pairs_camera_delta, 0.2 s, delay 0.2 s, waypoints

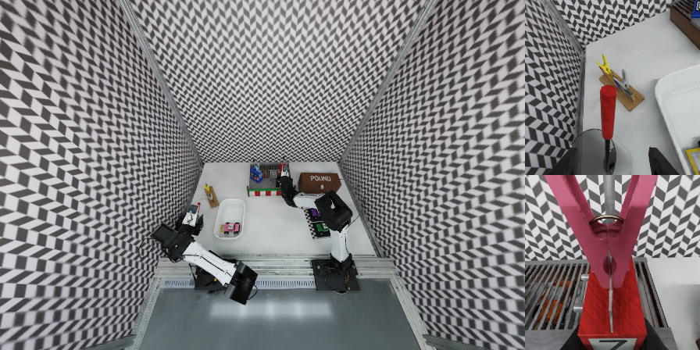R 133 1 976, 0 -59 81, 100 -1 0, 34. L -332 199 728, -3 -41 91, 93 31 17, 56. Camera 896, -1 -63 -77

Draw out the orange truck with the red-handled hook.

R: position x=+0 y=+15 z=+16 rotation rx=-0.3 ry=+0.0 rz=+0.0 grip=-34 | L: position x=-5 y=-12 z=+15 rotation rx=+0.8 ry=-1.9 rz=-0.2 grip=-1
